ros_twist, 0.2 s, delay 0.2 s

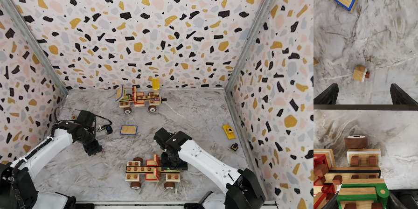R 164 -158 115, 2 2 -100, -2 -100 -2, 63. L 285 221 112, 24 -7 -97, -86 -48 -18, 77. Camera -118 -107 907, 63 2 -77, 0 -100 -3

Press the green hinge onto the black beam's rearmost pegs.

right_twist: {linear: {x: -0.004, y: -0.002, z: -0.005}, angular: {x: 0.00, y: 0.00, z: 0.00}}
right_gripper: {position: 0.022}
left_twist: {linear: {x: 0.000, y: 0.000, z: 0.000}, angular: {x: 0.00, y: 0.00, z: 0.00}}
left_gripper: {position: 0.077}
